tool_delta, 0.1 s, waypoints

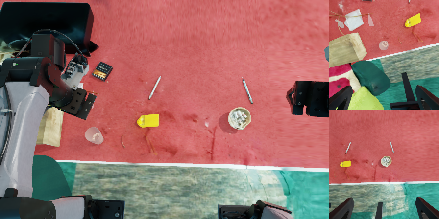R 326 487 214, 2 86 50, 100 1 -6, 92. L -256 621 249, -7 98 16, 94 12 -32, 92. Camera 1105, 0 94 35, 100 0 0

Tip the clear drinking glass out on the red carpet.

L500503564507480522500
